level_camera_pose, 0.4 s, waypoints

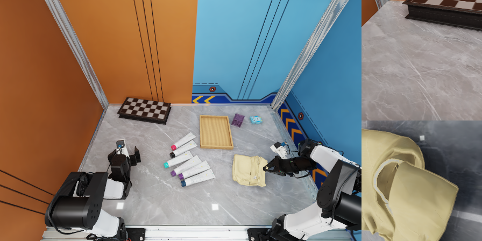R 401 739 318, -53 82 20, 83 56 -9, 9. L -287 726 415, -23 32 92, 97 8 22, 96. Camera 797, -1 77 64, 100 1 0
R600685329447582520583556491009 L428681354477532592597508522096

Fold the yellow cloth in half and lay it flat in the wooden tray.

R596660339446582519584555500000
